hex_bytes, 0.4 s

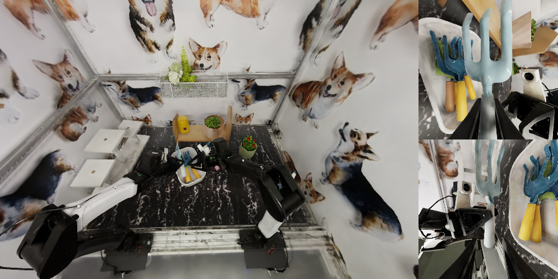R -87 620 353, -94 33 -4, 32 94 13, 42. L -148 637 373, 59 54 60, 58 -80 16, 20. Camera 790, 0 76 65, 100 0 0

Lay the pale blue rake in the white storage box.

97A9607056BE89E7BA8717C38318F69978778E6FFF
